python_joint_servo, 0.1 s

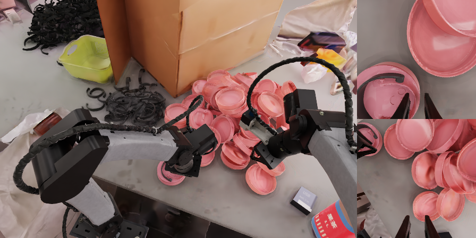R joints 12 79 67 -61 -17 -42, 273 -121 165, 22 34 -91, 84 -54 0, 21. L joints -40 86 46 -36 -12 -42, 238 73 37, 31 0 -95, 6 -100 1, 21. Camera -109 -8 717, 61 18 -77, 29 -96 0
right.servo_j([0.210, 1.373, 1.172, -1.067, -0.294, -0.738])
right.gripper.move(0.021)
left.servo_j([-0.706, 1.504, 0.796, -0.627, -0.204, -0.739])
left.gripper.move(0.021)

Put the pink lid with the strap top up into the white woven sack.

right.servo_j([0.210, 1.375, 1.172, -1.067, -0.294, -0.738])
right.gripper.move(0.022)
left.servo_j([-0.714, 1.511, 0.783, -0.628, -0.212, -0.748])
left.gripper.move(0.022)
